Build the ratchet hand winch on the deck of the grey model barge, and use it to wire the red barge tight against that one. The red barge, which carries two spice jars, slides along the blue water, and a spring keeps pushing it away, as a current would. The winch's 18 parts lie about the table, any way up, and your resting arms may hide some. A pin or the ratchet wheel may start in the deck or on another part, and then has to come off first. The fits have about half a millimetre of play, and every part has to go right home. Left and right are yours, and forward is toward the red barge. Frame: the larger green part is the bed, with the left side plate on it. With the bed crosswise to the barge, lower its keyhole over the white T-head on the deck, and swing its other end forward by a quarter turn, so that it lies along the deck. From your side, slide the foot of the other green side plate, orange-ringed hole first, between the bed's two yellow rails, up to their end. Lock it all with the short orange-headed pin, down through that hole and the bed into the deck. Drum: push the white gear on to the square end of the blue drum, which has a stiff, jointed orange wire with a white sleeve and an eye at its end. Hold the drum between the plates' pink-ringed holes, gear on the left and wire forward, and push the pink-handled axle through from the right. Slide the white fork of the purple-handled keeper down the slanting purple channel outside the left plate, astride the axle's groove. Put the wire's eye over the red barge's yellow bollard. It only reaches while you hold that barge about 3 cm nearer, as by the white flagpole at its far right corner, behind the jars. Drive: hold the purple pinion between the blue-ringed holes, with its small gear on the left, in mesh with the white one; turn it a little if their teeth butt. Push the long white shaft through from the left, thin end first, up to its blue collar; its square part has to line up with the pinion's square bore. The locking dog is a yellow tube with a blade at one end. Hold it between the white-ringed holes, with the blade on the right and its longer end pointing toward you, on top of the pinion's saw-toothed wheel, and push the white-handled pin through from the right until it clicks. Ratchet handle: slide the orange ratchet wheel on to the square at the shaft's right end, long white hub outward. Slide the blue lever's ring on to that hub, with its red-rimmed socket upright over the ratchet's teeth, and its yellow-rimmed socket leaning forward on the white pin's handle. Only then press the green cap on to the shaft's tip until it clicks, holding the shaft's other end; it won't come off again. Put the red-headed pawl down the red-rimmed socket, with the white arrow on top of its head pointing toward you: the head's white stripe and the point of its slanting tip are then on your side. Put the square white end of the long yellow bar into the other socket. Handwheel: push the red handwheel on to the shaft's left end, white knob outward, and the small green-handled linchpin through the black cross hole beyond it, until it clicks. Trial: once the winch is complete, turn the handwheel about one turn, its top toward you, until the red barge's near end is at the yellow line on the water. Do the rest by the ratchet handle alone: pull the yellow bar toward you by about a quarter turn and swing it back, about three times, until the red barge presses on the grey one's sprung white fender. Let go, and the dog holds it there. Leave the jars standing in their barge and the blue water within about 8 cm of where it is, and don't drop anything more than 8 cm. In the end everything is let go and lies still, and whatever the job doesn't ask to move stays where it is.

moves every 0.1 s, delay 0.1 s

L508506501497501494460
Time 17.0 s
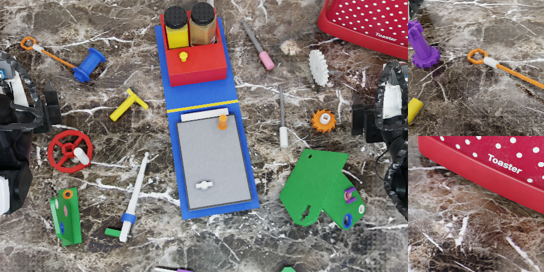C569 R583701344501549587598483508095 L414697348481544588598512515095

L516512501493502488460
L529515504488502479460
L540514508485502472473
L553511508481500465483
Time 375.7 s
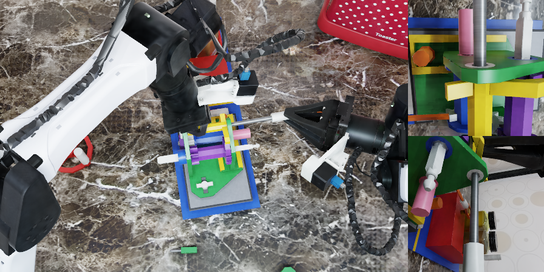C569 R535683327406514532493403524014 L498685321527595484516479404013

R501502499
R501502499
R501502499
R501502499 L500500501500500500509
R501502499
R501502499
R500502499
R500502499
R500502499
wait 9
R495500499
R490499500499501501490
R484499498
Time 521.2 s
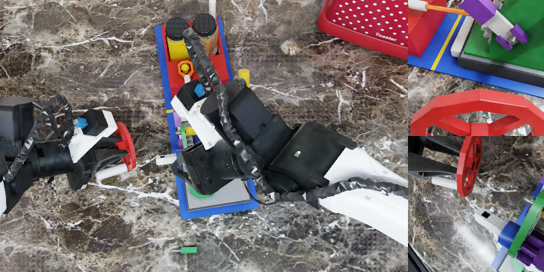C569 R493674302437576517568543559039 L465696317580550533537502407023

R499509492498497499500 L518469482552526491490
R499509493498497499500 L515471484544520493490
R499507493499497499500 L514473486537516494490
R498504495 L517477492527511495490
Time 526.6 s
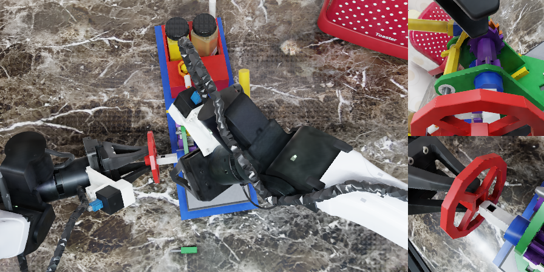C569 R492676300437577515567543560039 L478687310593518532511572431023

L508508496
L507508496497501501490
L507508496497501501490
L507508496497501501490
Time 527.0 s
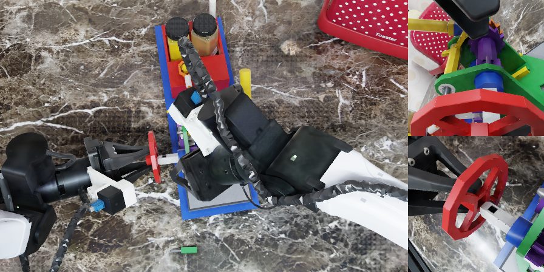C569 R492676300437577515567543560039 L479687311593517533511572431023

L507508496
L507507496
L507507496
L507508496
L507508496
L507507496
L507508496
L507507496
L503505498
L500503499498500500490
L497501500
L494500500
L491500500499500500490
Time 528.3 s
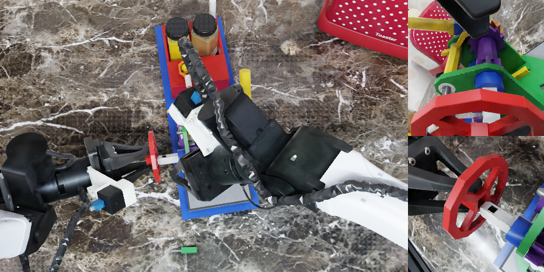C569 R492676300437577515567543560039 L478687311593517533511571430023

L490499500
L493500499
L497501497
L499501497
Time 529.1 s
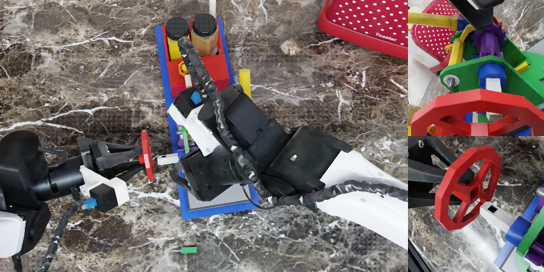C569 R492676300437577515567543560039 L476687311593517533512571430023

hold
hold
hold
hold
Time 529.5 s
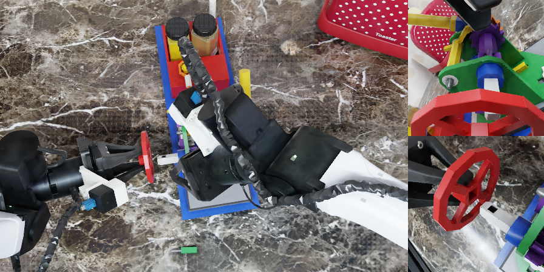C569 R492676300437577515567543560039 L476687311593518532511570430023

L502503498
L504505496500500501490
L505507494499500502490
L504510493
L502510494
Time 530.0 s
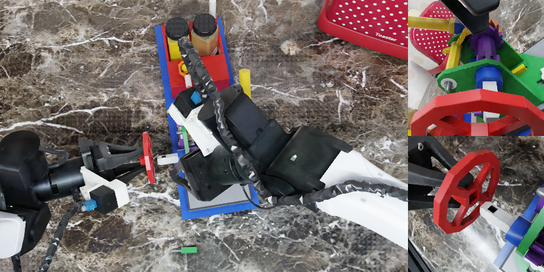C569 R492676300437577515567543560039 L476687310593518531510571430023

L501509496498499502490
L500507497
L500506498
L500506498
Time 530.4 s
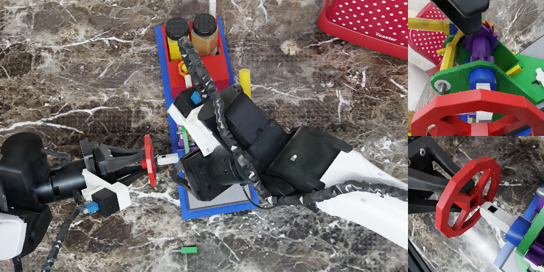C569 R492676300437577515567543560039 L477688309593518531509571430023

L500506498
L500506498
L500505498
L500504499
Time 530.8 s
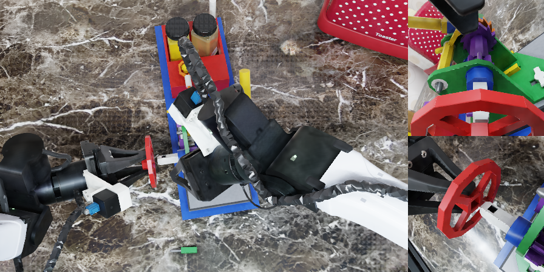C569 R492676300437577515567543560039 L477689309593519531509570430023

L500502500
hold
hold
hold
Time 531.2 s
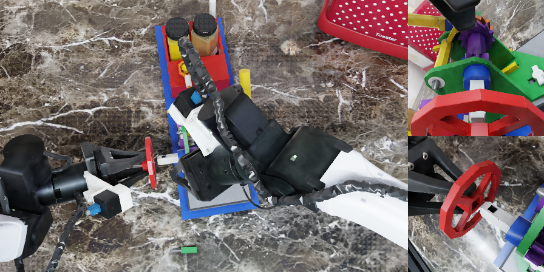C569 R492676300437577515567543560039 L477689309593520532509570429023

L501500500
L502500501
L503500501
L503500502
L503499502
L503498502
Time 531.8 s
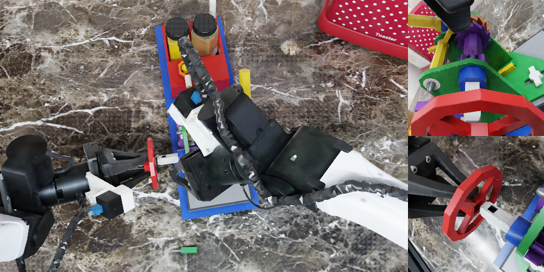C569 R492676300437577515567543560039 L478690308593521531508570429023

L502497502
L501497502
L500497502
L500497502
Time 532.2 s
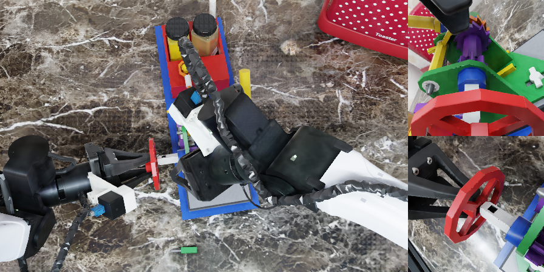C569 R492676300437577515567543560039 L478690308593521531508570429023

L500497502
L500497502
L500498502
L500498502
L500499501
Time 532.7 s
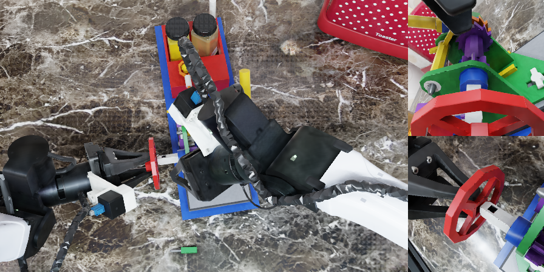C569 R492676300437577515567543560039 L478690309593520531509570429023

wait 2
L501499502
L502499502
L503499503
L504498503
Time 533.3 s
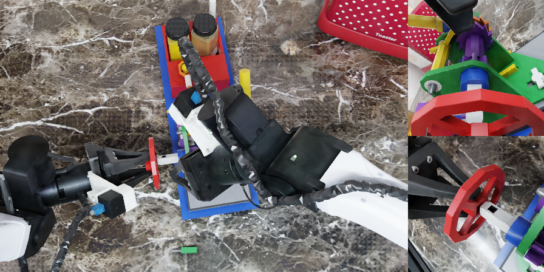C569 R492676300437577515567543560039 L478690309593520531509569429023

L505497503
L506496503
L507497503
L508497503
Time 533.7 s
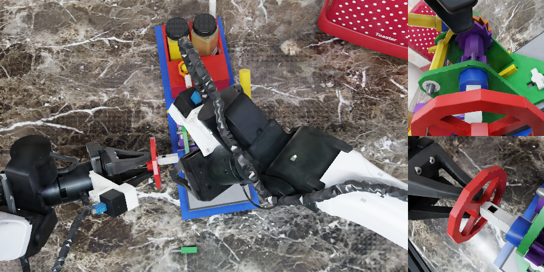C569 R492676300437577515567543560039 L479690309593520531509569428023

L508497502
L508497501
L508497501
L508497501
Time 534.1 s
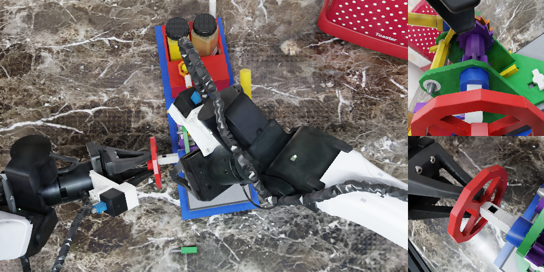C569 R492676300437577515567543560039 L479690309593520532510569428023

L508497501
L508497501
L508497501
L508497501
L508497501
L508497501
L508497501
L508497501
L508497501
L504499500501501500490
L500501500500501500490
L497502499
L493503498499500500490
L491503498
L490502497
L494502494
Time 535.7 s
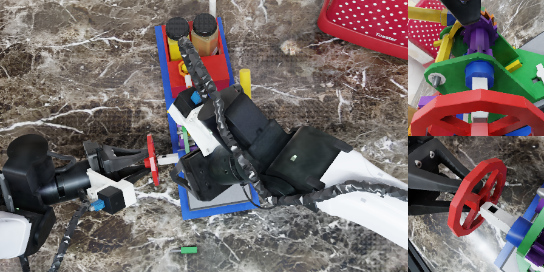C569 R492676300437577515567543560039 L477690310592520534511568428023

L498502492
L500501492
L500500493
L500500493
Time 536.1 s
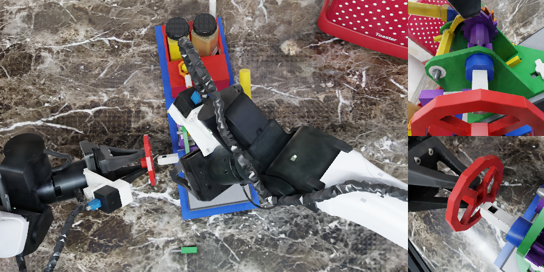C569 R492676300437577515567543560039 L476691310592520533511568427023

L500500494
L500500495
L500501496
L500502497
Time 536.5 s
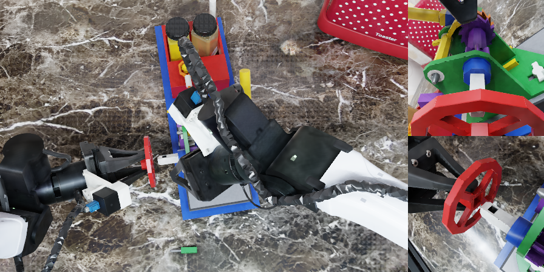C569 R492676300437577515567543560039 L476690309593520532510568428023

L500501498
hold
hold
hold
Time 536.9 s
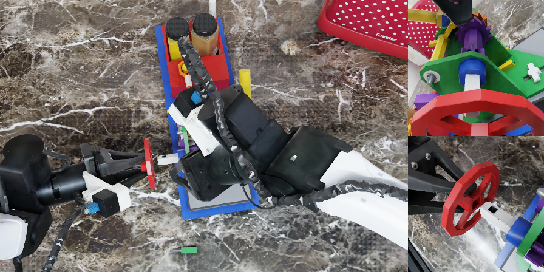C569 R492676300437577515567543560039 L476691309593520531509568427023

hold
L501499500
L502498500
L503496500501500500490
L503495501502500500490
L503497501
L502498501
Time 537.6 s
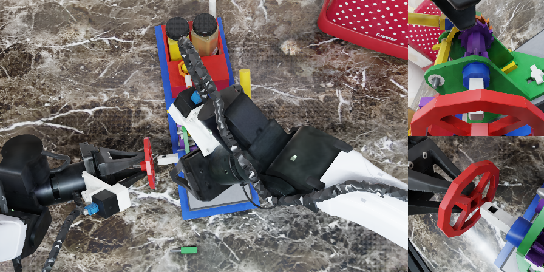C569 R492676300437577515567543560039 L476689309593519531510569428023

L502499502
L501499502
L501500502
L501500502
L501500502
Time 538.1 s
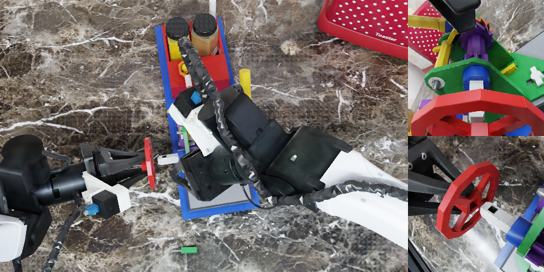C569 R492676300437577515567543560039 L477689308593519531509569429023

L501500502
L500499502
L500499502
L500499502
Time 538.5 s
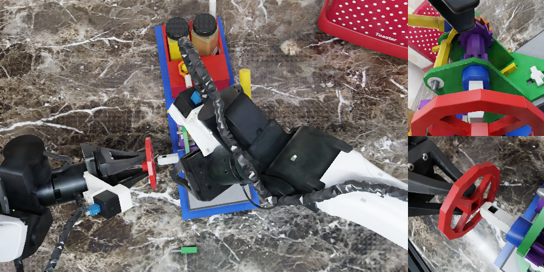C569 R492676300437577515567543560039 L477689308593520531509570429023

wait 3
L501499502
L502499502500499500490
L503498502
L503499502
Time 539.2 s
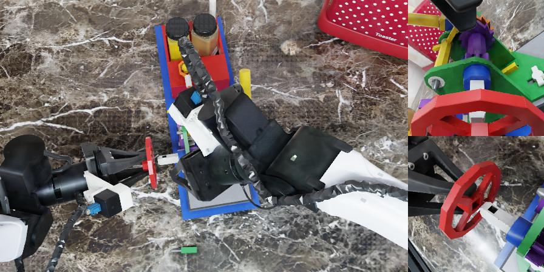C569 R492676300437577515567543560039 L477689309593520532510569428023

L503499502
L503498502
L503498502
L502498502
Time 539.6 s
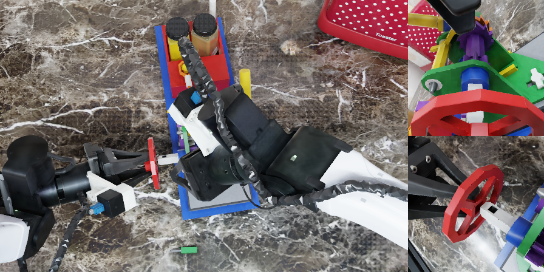C569 R492676300437577515567543560039 L478689308593520532510568428023

L501498503
L500499502
L500498502
L500499502
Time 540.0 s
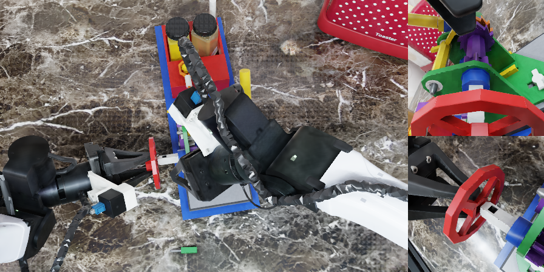C569 R492676300437577515567543560039 L478689309593520532510568428023

hold
hold
hold
hold
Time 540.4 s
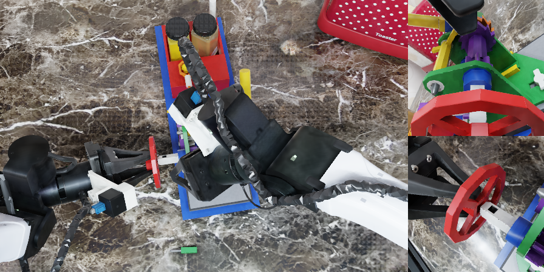C569 R492676300437577515567543560039 L478689309593520532510569428023

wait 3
L500500500
L500499500502501500490
L501499500
hold
L501500498
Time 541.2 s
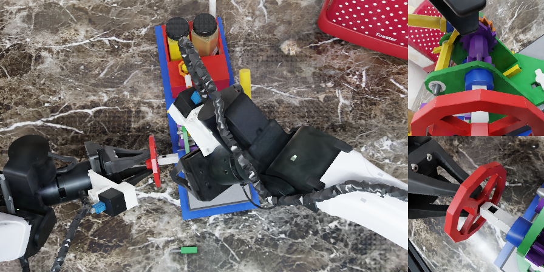C569 R493676300437577515567543560039 L478689309593520532510569429024

L501500498502501501490
L501501498
L501501498500501501490
L501502499498501501490
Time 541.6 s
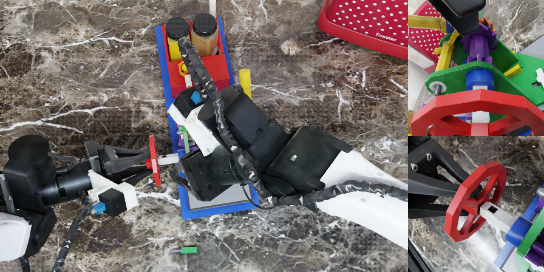C569 R493676300437577515567543560039 L478689309593519532510570430024

L501502499497501501490
L501502498496501501490
L501502497496500501490
L501502497496500500490
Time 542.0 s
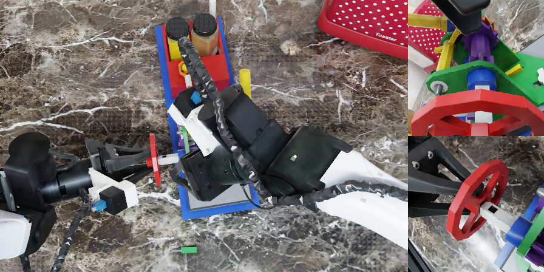C569 R493676300437577515567543560039 L479689310593520532509570429024

L501501497496500500490
L501500498496500500490
L501500498496500500490
L501499500496499499490
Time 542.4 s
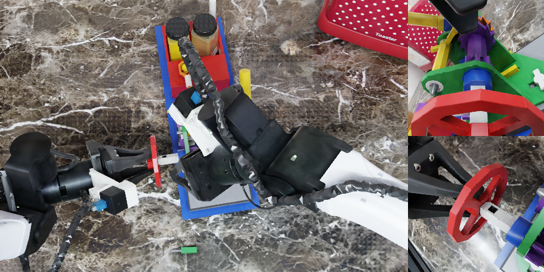C569 R493676300437577515567543560039 L479689309593521531509568427024

L501500501496499499490
L501500501497499499490
L500499502
L501499502
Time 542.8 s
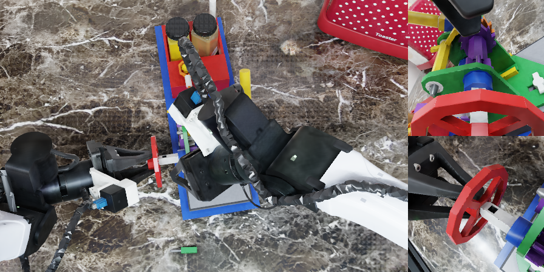C569 R493676300437577515567543560039 L479689309593522531510565425024

L501499502
L500499501501499499490
hold
L500499501502500499490
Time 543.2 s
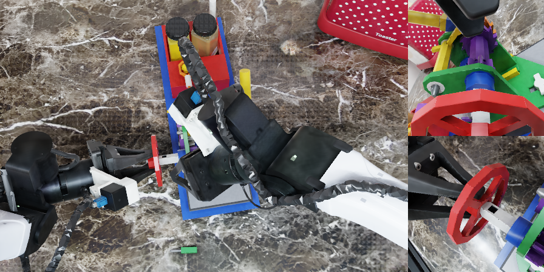C569 R493676300437577515567543560039 L479689310593521531511564424024

L500499501503500499490
L500499500504500500490
L500498500504500500490
L500499500505500500490
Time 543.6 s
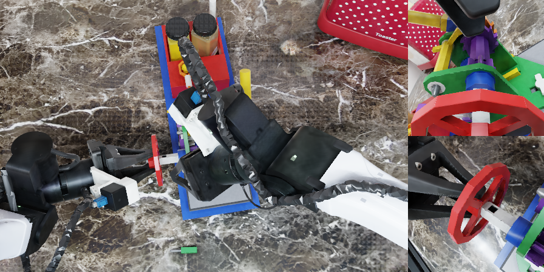C569 R493676300437577515567543560039 L479689310593521531511565425024

L501499500505500500490
L501499500505500500490
L501499500505500500490
L500499500504500501490
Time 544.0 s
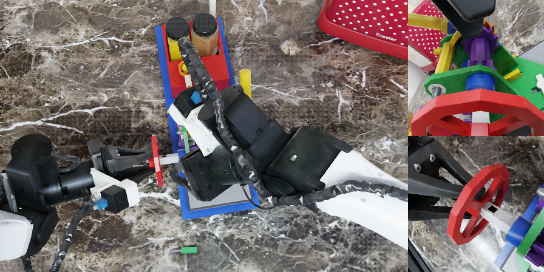C569 R493676300437577515567543560039 L480689310593519532511567427024

L500499500503500501490
hold
hold
hold
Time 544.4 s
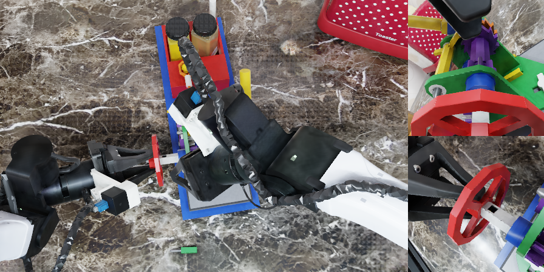C569 R493676300437577515567543560039 L480689310593519532511569428024

hold
L500499500501500500490
hold
L500499500502501500490
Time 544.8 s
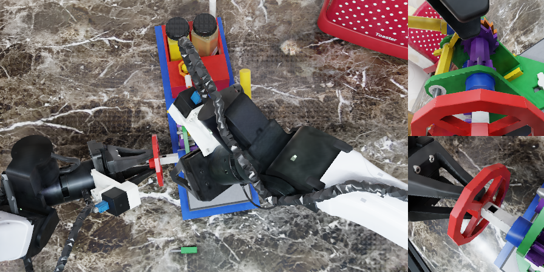C569 R493676300437577515567543560039 L480689310593519532511569429024

L500499499503501500490
L500500499503501500490
L501500499503501500490
L501501499503501500490
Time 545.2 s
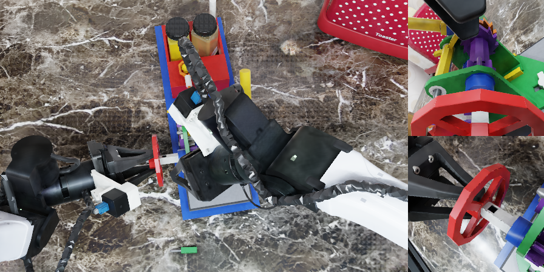C569 R493676300437577515567543560039 L480689309593519533510571430024

hold
L501501499502501501490
L502502499
L502502499500501501490
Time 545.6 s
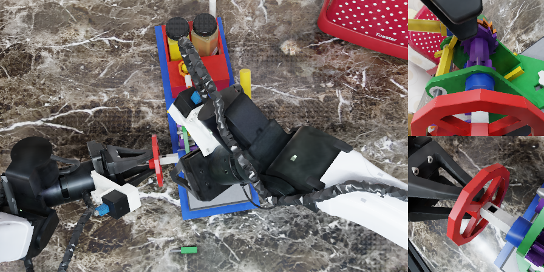C569 R493676300437577515567543560039 L480689309593519533510572432024

L502502499498501501490
L502502499497501500490
L502502499496501500490
L501502499495501500490
L501502500495501500490
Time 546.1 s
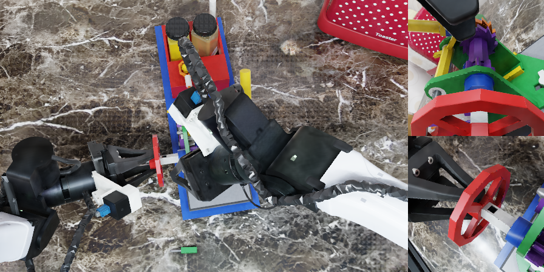C569 R493676300437577515567543560039 L480689309592519533509573432024

L501502500494501500490
L501501499495500500490
L500501499495500500490
L499501499496499500490
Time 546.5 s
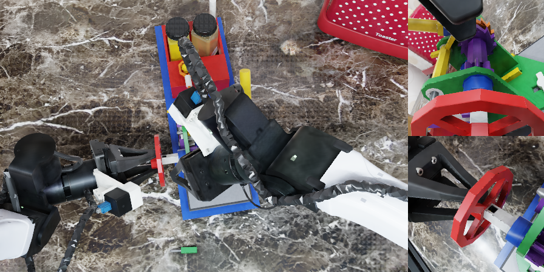C569 R493676300437577515567543560039 L480689309593520531508570429024

L499501500496499500490
L500501501496499500490
L500501501497499500490
L500501501497499499490
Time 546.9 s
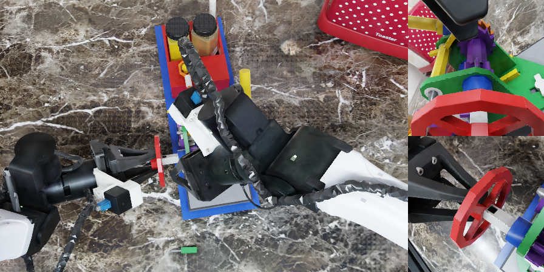C569 R493676300437577515567543560039 L480689309593521531509568427024

L500500501
L500499501
L500499502
L501499502
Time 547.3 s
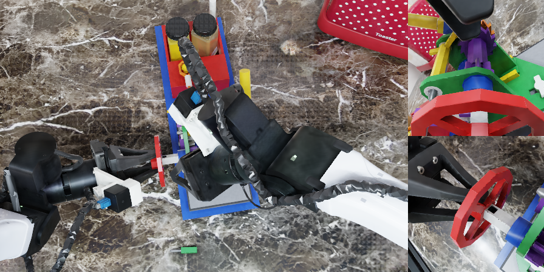C569 R493676300437577515567543560039 L481689309593521531510566425024

L501499502502499499490
L501499502
L501499502504500500490
L501499501504500500490
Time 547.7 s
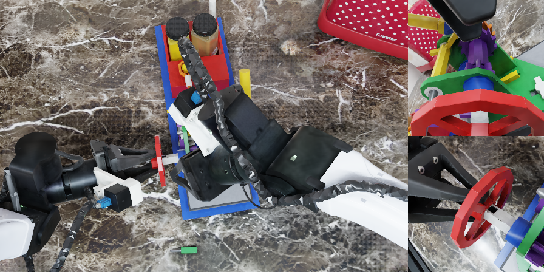C569 R493676300437577515567543560039 L481689310593521531510566425024

L501500500504500500490
L501500500505500501490
L500500500504500501490
L500500500504500501490
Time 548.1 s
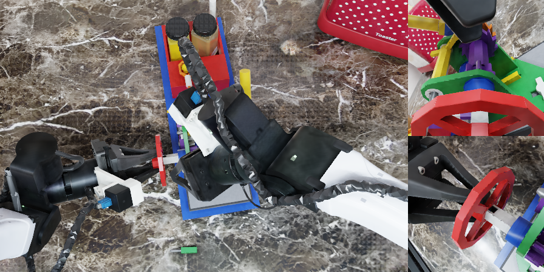C569 R493676300437577515567543560039 L481689310593521531510566426024

L500500500504500500490
L500500500503500500490
hold
hold
